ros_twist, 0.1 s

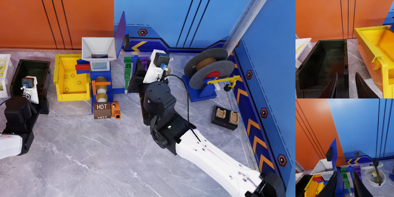R 426 -96 334, 100 6 -4, 5 -97 -23, 31. L 481 268 92, 95 -6 -32, -8 -100 -3, 36. Camera 6 2 847, 50 -16 -85, -9 -99 14

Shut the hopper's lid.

right_twist: {linear: {x: -0.012, y: 0.094, z: -0.010}, angular: {x: -0.08, y: 0.02, z: 0.02}}
right_gripper: {position: 0.031}
left_twist: {linear: {x: -0.007, y: 0.060, z: 0.078}, angular: {x: -0.01, y: 0.13, z: 0.11}}
left_gripper: {position: 0.036}
